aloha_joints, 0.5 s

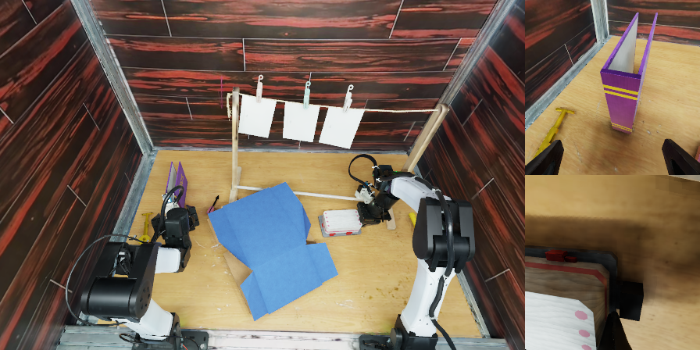R joints 1 119 85 -57 -12 -8, 380 -283 28, -3 21 -98, 9 -97 -21, 0. L joints -1 91 23 41 -26 -8, 376 366 87, 82 41 -41, 42 -91 -7, 91. Camera -101 53 893, 63 2 -78, 3 -100 0
[-0.016, 1.580, 0.398, 0.715, -0.452, -0.143, 1.00, 0.009, 2.084, 1.491, -0.999, -0.202, -0.134, 0.00]

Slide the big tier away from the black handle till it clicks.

[-0.016, 1.580, 0.398, 0.715, -0.452, -0.143, 1.00, 0.005, 2.106, 1.485, -0.976, -0.215, -0.132, 0.00]
